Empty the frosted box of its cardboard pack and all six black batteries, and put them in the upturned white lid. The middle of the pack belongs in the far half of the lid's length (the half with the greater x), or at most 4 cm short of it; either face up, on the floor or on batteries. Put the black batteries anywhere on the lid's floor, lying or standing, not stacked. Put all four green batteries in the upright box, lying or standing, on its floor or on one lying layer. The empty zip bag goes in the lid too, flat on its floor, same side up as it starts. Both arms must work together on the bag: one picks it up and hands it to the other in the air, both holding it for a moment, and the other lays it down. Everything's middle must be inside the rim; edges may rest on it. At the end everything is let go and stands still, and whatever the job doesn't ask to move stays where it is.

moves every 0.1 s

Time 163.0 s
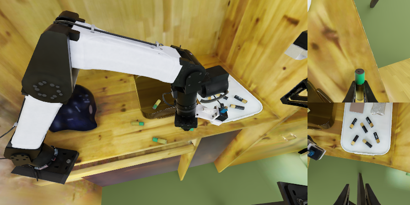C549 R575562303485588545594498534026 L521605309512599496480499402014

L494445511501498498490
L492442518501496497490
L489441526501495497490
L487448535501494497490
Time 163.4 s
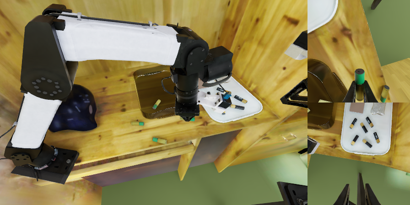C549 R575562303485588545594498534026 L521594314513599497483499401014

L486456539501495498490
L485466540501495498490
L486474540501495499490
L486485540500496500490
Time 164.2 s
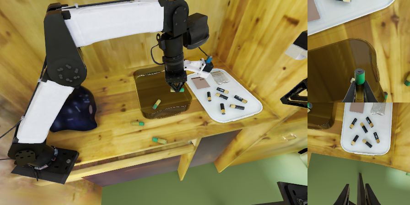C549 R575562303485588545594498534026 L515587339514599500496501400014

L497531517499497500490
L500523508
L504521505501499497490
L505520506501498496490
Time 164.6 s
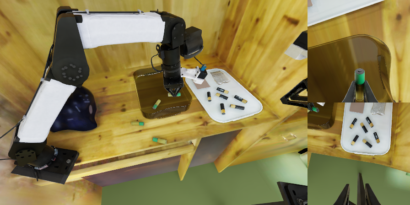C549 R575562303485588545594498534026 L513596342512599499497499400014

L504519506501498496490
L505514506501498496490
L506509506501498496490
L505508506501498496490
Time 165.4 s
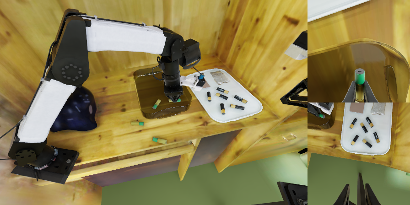C549 R575562303485588545594498534026 L514604342514599500497500400014

L500507504
L500506504
L499505503
L499504503
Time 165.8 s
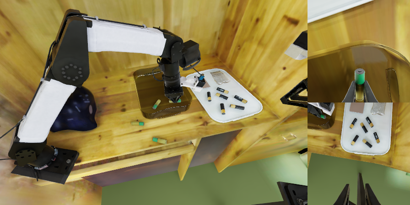C549 R575562303485588545594498534026 L515606342514599500497501400014

L498504503
L498504502
L498503502499498500515
L498502502499498500515
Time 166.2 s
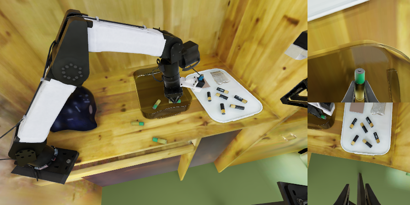C549 R575562303485588545594498534026 L514606343515599500498500400021

L499501502500498500512
hold
hold
hold
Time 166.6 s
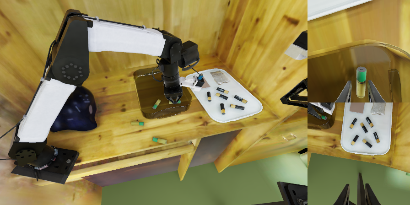C549 R575562303485588545594498534026 L514606343515599500499500400027

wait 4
L499493499
L499486499
L497474497500501500500
L497461496
L497450492501503500500
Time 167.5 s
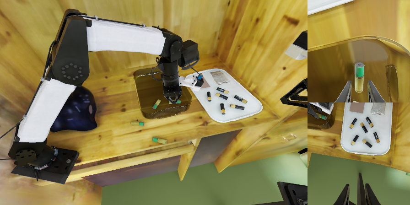C549 R575562303485588545594498534026 L513605342513599499499499400027

L496442488502505499500
L492441479502506499500
L488443471502507500500
L487450464502509500509
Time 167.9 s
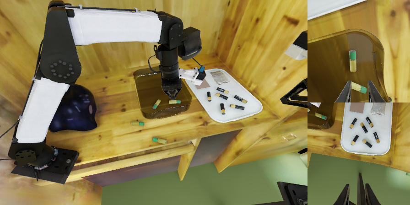C549 R575562303485588545594498534026 L512594339512599498498499400027

L484461459502509502509
L481472458502509503505
L482478459503509503500
L483481460503508502500
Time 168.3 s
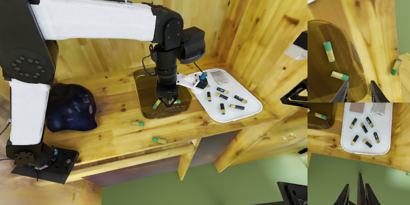C549 R575562303485588545594498534026 L506589323507600496487497401036

L485481461504508501500
L487484463504507500500
L488487464504507499500
L489493465504506499500
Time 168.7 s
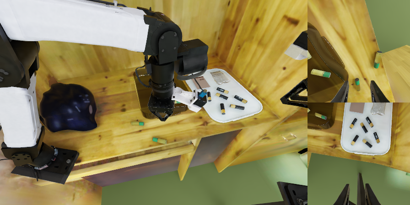C549 R575562303485588545594498534026 L500589310501600496478496402036

L490496468504505498500
L495494479504503497500
L499496487504502496500
L502498492504502496500
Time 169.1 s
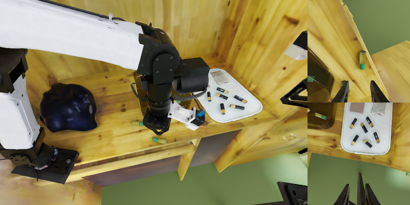C549 R575562303485588545594498534026 L498592301499600496474496404036

L500500493503502496500
L500497495503501496500
L502495495503502496500
L504493497503501495500
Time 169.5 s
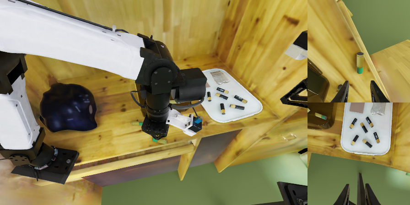C549 R575562303485588545594498534026 L496597299498600497473497404036

L504493499503501495500
L502495499503501496500
L503493500503502496500
L503493500503502496500
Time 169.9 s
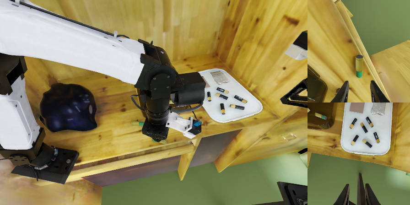C549 R575562303485588545594498534026 L496599299498600498473497404036

L503494500503502496500
L502493500503502497500
L502490500503502497500
L503489500502501497500
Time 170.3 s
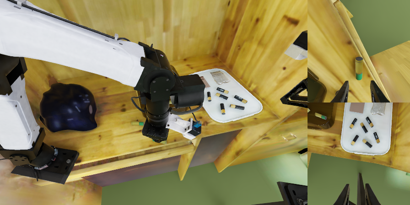C549 R575562303485588545594498534026 L496600299499600498473498404036

L502489500502501497500
L502489500502501497500
L502489501502501498500
L501489501502501498500
L501490501
L501492500
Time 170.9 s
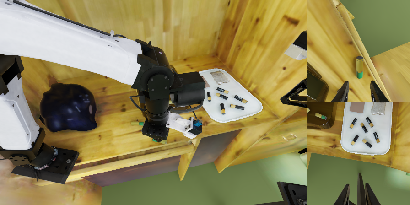C549 R575562303485588545594498534026 L497598299501600499472500404036

L500495500
hold
hold
L502499500
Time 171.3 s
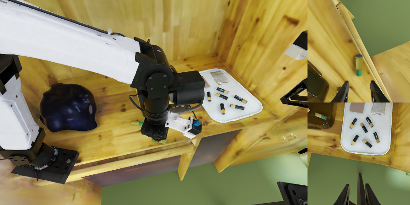C549 R575562303485588545594498534026 L496597299501600499472500404036

L503499500
L502500500
hold
hold
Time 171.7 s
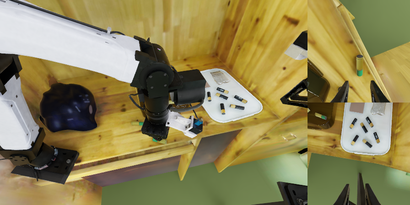C549 R575562303485588545594498534026 L497597299501600499472500404036

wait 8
L500507500
L500512500
L499517500
L497522500
L497524500
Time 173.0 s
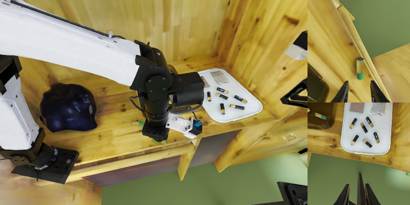C549 R575562303485588545594498534026 L497599299503600500472500404036

L498523500
L498521500
L498519500
L498518500
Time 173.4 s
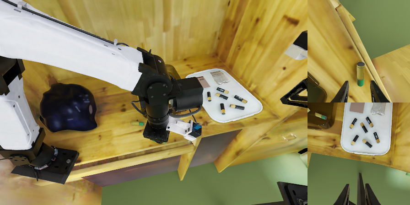C549 R575562303485588545594498534026 L498603299503600500472501404036

L497518500
L496519500
L495519500
L495517500
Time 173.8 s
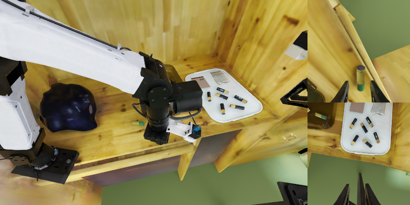C549 R575562303485588545594498534026 L498605299503600500472501404036

L495516499
L495514500
L494513499
L494512499
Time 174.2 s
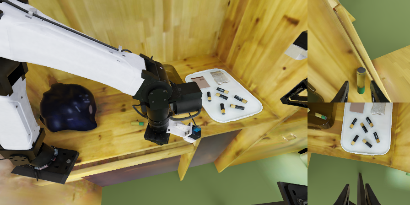C549 R575562303485588545594498534026 L498606299503600500472501404036

L494512499500500503500
L494511499500500503500
L494511499500500503500
L495509500
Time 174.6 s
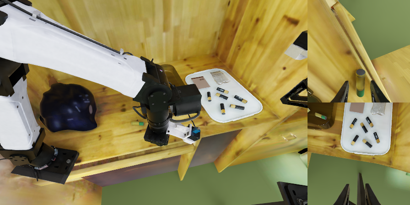C549 R575562303485588545594498534026 L497608299502600500472501404036

L497506500
L499502500
hold
L500500500500500500471
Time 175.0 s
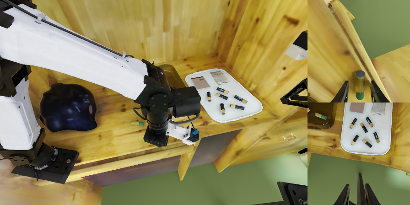C549 R575562303485588545594498534026 L497609299501600500472500404036

L500500500500500500471
L500500500500500500486
L500500500500500500494
L500500500500500500494
L500499500500500500494
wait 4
L500493500
L500485501
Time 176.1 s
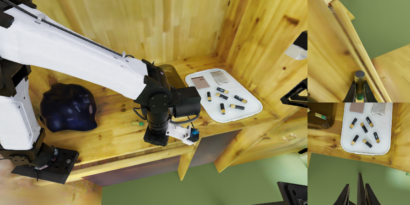C549 R575562303485588545594498534026 L497609299501600500472500404013

L499473503
L501461505
L503450511500498498490
L502444515500497497490
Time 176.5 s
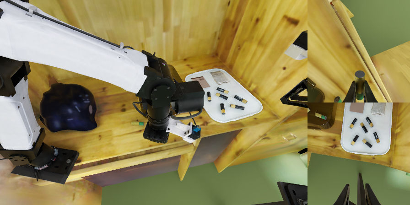C549 R575562303485588545594498534026 L497602299499600499472499404013

L498445525500496497490
L494449532500495498490
L491458537500495499490
L490464539500496499490
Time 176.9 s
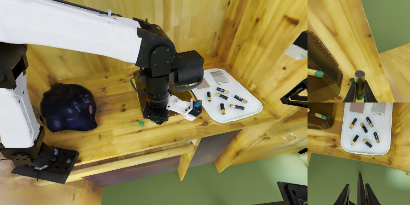C549 R575562303485588545594498534026 L497591309500600500478500402013

L490471540500496499490
L491476542500496499490
L492482542500496499490
L493488543500496500490
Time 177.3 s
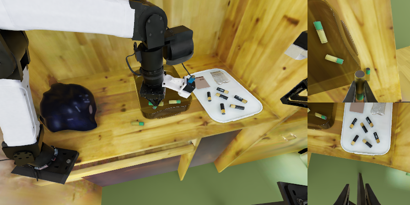C549 R575562303485588545594498534026 L495585321502600500484501401013

L493496542500496501490
L493499543500496501490
L493501542500496500490
L494502543500496500490
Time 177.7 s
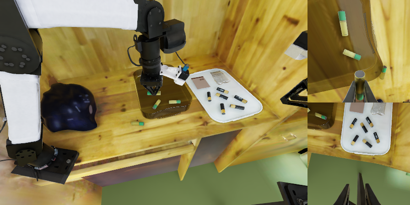C549 R575562303485588545594498534026 L494586335501600500491500400013

L494506542500497499490
L495510541500497499490
L495518536500497499490
L499522533500497499490
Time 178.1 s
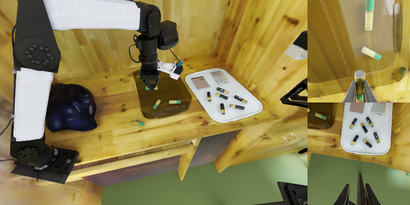C549 R575562303485588545594498534026 L491591349499600499497499400013

L502516523
L504516518502499497490
L505514515502499496490
L504515514502499497490
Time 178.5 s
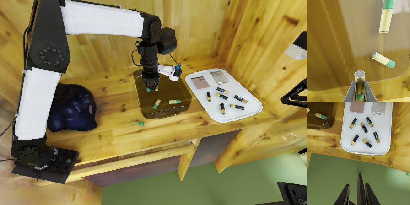C549 R575562303485588545594498534026 L491597353500600500498500400013

L501518512
L499519509
L498517506
L499512506
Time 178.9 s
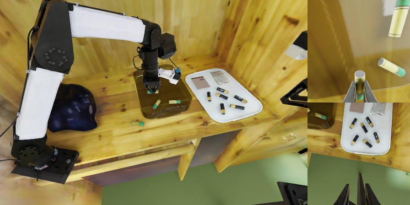C549 R575562303485588545594498534026 L491602354500600500499500400013

L500510507
L500510506
L498511505
L497511504
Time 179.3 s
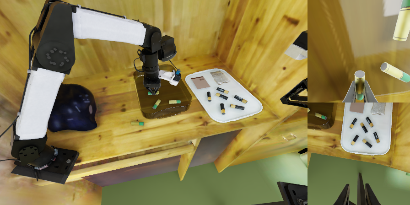C549 R575562303485588545594498534026 L492605354501600500499500400013

L498510505
L498507505
L498505505
L498503504
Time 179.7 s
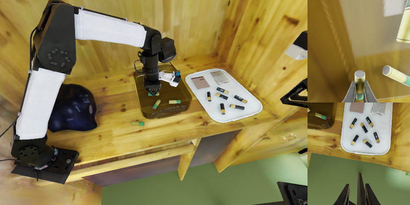C549 R575562303485588545594498534026 L492606355501600500499500400013

L498502504
L497502504500500499515
L498502503500500499515
L499501502500500500512
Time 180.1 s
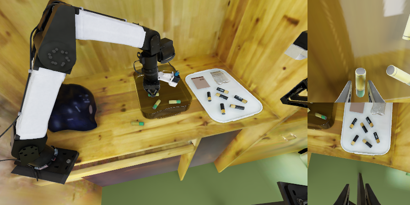C549 R575562303485588545594498534026 L491607356501600500499500400027

hold
L502498500
L502498500
L502498500
L502498500
L502499500
hold
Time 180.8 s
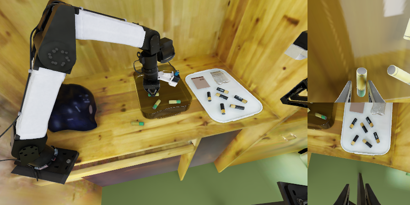C549 R575562303485588545594498534026 L491607356501600500499500400027

hold
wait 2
L499493499
L499486499
L498475498
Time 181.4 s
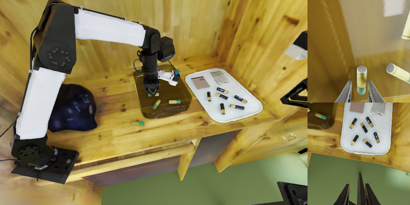C549 R575562303485588545594498534026 L491606356501600500499500400027

L497466496
L494459492
L491453488500500498500
L487450481501500496500
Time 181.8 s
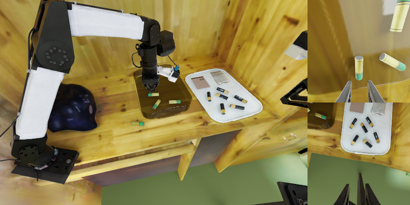C549 R575562303485588545594498534026 L489599355500600499499499400027

L485448476501501494500
L481457468501502492510
L480468463499502492510
L481480461499503491505
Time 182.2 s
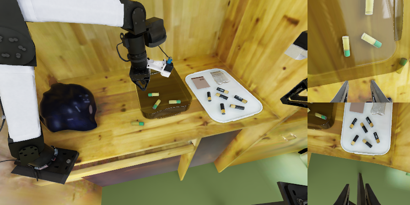C549 R575562303485588545594498534026 L482587346503600499498499400036

L485484464500503489500
L487488464501504487500
L488490465501504486500
L489493465501504485500
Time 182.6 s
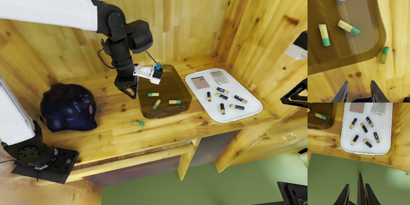C549 R575562303485588545594498534026 L474586334509600497495498400036

L490496466501504485500
L493502466501504486500
L496506469501503486500
L501505478501502488500
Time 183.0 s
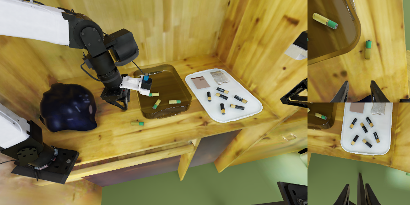C549 R575562303485588545594498534026 L468588323517599496490498401036

L505507485501501489500
L508508490502500490500
L507510490501500491500
L507507491501500491500
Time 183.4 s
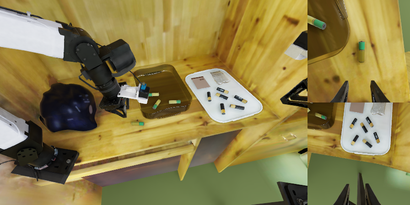C549 R575562303485588545594498534026 L468593319520598496488498401036

L509504495501499491500
L509502496501499492500
L509502496501499492500
L507504496500500493500
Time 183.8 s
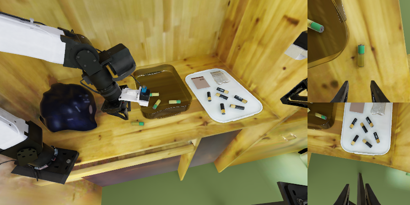C549 R575562303485588545594498534026 L469595319523597497488500401036

L506503496500500494500
L506502496500500494500
L506504496500500494500
L505504496499500495500
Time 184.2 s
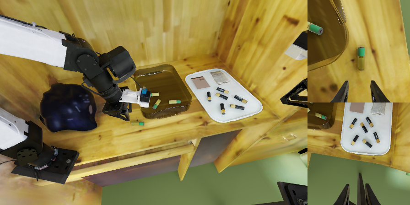C549 R575562303485588545594498534026 L470597319525597497488500401036

L504502496499499496500
L504500497499499496500
L503500496499499496500
L503500496499500497500
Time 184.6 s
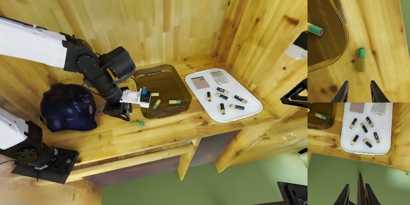C549 R575562303485588545594498534026 L470597319526597498488501401036

L503500496499500497500
L502499496
L501499497
L501498499
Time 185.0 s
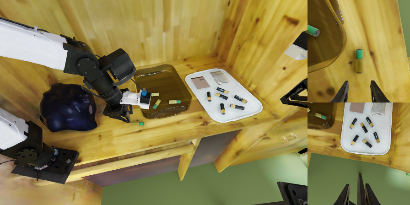C549 R575562303485588545594498534026 L470598318527596496488499401036

L502496500
L502496501
L501498501
hold
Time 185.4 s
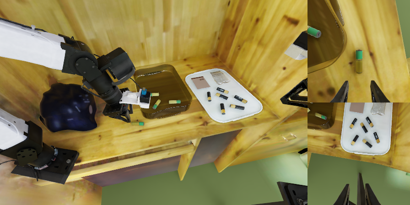C549 R575562303485588545594498534026 L471598318528596497488500401036

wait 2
L502504501
L505509501
L506514500
L505519500
L503523499
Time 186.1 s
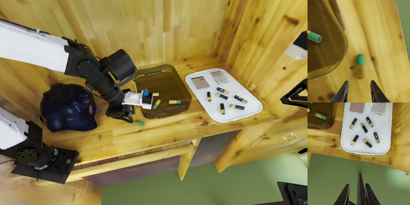C549 R575562303485588545594498534026 L473599318530595497488501401036

L502522500
L502518500
L502516500
L502515500
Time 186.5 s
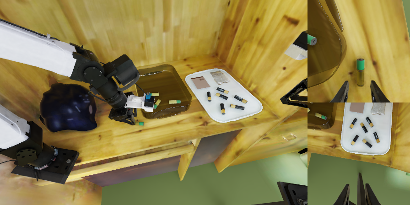C549 R575562303485588545594498534026 L474603318530595497488501401036

L500515499
L499515499
L499515499
L499515499
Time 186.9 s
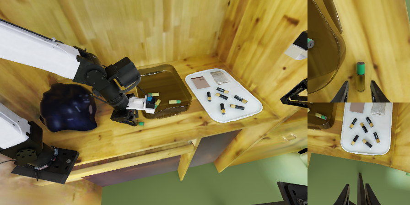C549 R575562303485588545594498534026 L475605318531595497488501401036

L498514499
L497512499499499503500
L497510500499499503500
L496510500499499503500
